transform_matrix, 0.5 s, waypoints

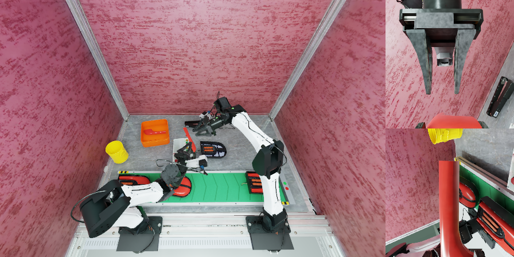R 376 39 262, -20 88 -42, -8 -44 -89, 32. L 298 62 249, 91 -41 11, -10 -44 -89, 40. Camera -120 67 892, 64 -1 -77, -1 -100 1
right matrix: 0.976 -0.084 -0.201 0.376 0.144 -0.444 0.884 0.039 -0.163 -0.892 -0.421 0.262; gripper: 0.032
left matrix: -0.412 -0.097 0.906 0.298 -0.797 -0.443 -0.410 0.062 0.442 -0.891 0.105 0.249; gripper: 0.040

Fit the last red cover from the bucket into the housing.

right matrix: 0.975 -0.090 -0.204 0.387 0.137 -0.478 0.868 0.057 -0.176 -0.874 -0.453 0.257
left matrix: -0.412 -0.099 0.906 0.298 -0.796 -0.445 -0.411 0.062 0.443 -0.890 0.104 0.248; gripper: 0.000
